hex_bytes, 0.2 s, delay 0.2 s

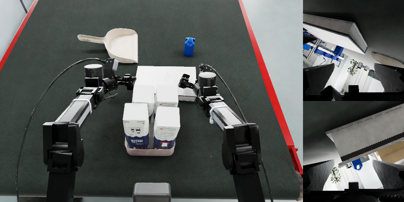R 160 813 717, -15 46 88, -91 -41 6, 85. L -123 759 688, 57 44 70, -82 40 41, 85. Camera 853, -2 80 60, 100 3 0

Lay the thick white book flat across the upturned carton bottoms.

80A7F877D6D8878759014800800800800800800000
